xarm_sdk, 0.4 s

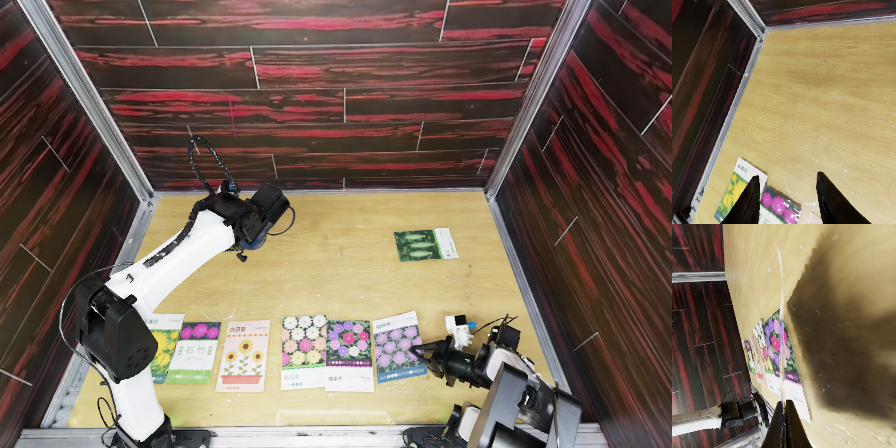R 181 -239 65, 47 77 -44, -25 -36 -90, 3. L 388 200 235, 50 57 -65, 37 -82 -44, 42. Camera -115 -64 883, 63 0 -77, -1 -100 -1
right.set_servo_cartesian([181.5, -238.9, 65.0, -116.1, 1.5, -32.0])
right.set_gripper_position(29)
left.set_servo_cartesian([387.7, 199.9, 235.0, -146.2, -38.5, 1.7])
left.set_gripper_position(376)

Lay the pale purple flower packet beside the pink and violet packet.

right.set_servo_cartesian([186.4, -240.9, 58.2, -113.9, 0.8, -33.0])
right.set_gripper_position(0)
left.set_gripper_position(385)
